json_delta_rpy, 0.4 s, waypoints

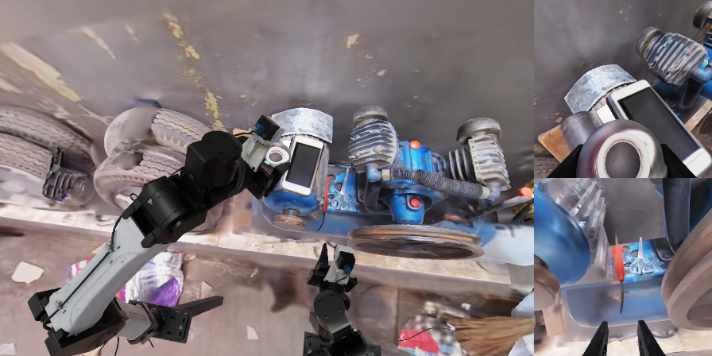R 263 -205 914, 92 1 -38, -4 -99 -14, 28. L 410 -48 1122, 69 -51 -52, -61 -79 -4, 67. Camera 178 -101 1580, 37 12 -92, 15 -99 -7

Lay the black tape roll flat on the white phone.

{"right": {"position": {"x": 0.0, "y": 0.0, "z": -0.1}, "rotation": {"roll": 0.0, "pitch": 0.1, "yaw": 0.1}, "grip": 0.29}, "left": {"position": {"x": 9.3, "y": -29.4, "z": 4.1}, "rotation": {"roll": -0.9, "pitch": -1.1, "yaw": 1.6}, "grip": 0.47}}
